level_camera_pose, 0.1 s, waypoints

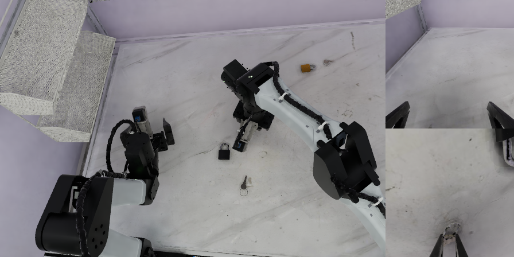R 6 825 397, -4 100 6, -89 -6 46, 14. L -303 777 405, -18 36 91, 98 10 15, 95. Camera 848, -19 88 43, 98 21 0
R501706349496600506411494546014 L424694351482536591598510515095

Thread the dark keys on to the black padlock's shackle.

R502707349496600505412494546000
